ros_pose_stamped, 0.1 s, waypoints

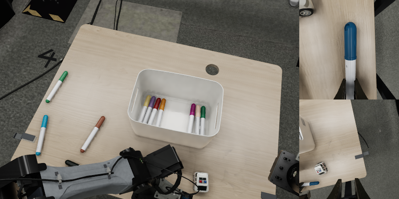R 255 -289 234, 36 -8 -93, -20 -98 1, 22. L 170 -25 14, -2 -25 -97, -99 11 0, 13. Camera 61 -35 807, 44 12 -89, 27 -96 0
right_pose: {position: {x: 0.2550, y: -0.2895, z: 0.2339}, orientation: {x: 0.977, y: -0.101, z: 0.187, w: 0.022}}
right_gripper: {position: 0.0218}
left_pose: {position: {x: 0.1698, y: -0.0252, z: 0.0140}, orientation: {x: 0.661, y: -0.740, z: 0.085, w: 0.092}}
left_gripper: {position: 0.0133}

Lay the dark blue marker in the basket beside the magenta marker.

right_pose: {position: {x: 0.2544, y: -0.2899, z: 0.2340}, orientation: {x: 0.977, y: -0.099, z: 0.189, w: 0.022}}
right_gripper: {position: 0.0213}
left_pose: {position: {x: 0.1831, y: -0.0332, z: 0.0603}, orientation: {x: 0.680, y: -0.719, z: 0.111, w: 0.087}}
left_gripper: {position: 0.0000}
